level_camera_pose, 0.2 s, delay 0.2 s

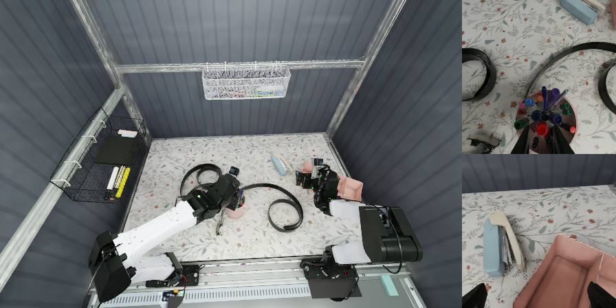R 354 766 522, -6 41 91, 100 6 4, 94. L -9 679 372, 30 72 63, 90 1 -43, 21. Camera 871, -1 76 64, 100 2 0
R588691380494541591600506504094 L498670343530572563590501457021

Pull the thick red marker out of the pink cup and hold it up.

L499673344530572563590501456020
